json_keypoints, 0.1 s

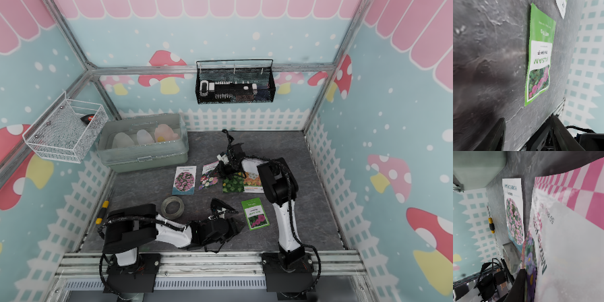R 385 10 52, -4 85 -52, -2 -52 -85, 8. L 131 -119 41, 35 -75 -57, 19 -53 82, 48. Camera -119 -58 889, 62 -1 -78, -1 -100 0
{"right": {"points": [389.2, -92.1, 114.8, 384.9, 17.4, 64.0, 384.4, 2.6, 40.0]}, "left": {"points": [88.5, -29.1, 108.6, 137.1, -136.7, 68.6, 124.0, -100.6, 12.9]}}

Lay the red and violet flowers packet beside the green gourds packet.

{"right": {"points": [392.5, -90.2, 118.2, 389.7, 17.3, 63.9, 389.8, 6.8, 46.9]}, "left": {"points": [89.9, -31.9, 117.8, 140.0, -141.0, 84.1, 127.3, -107.6, 26.0]}}
